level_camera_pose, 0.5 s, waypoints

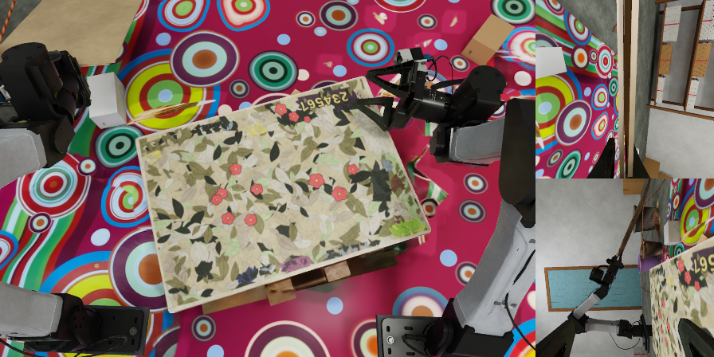R 174 615 378, -96 1 27, 0 100 -2, 92. L -384 589 431, -27 43 86, -6 -90 43, 12. Camera 938, -1 95 32, 100 2 0
R544654344404501527500600498092 L404647358473543586494410543012

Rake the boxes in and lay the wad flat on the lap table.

L421651358521524595508403523000
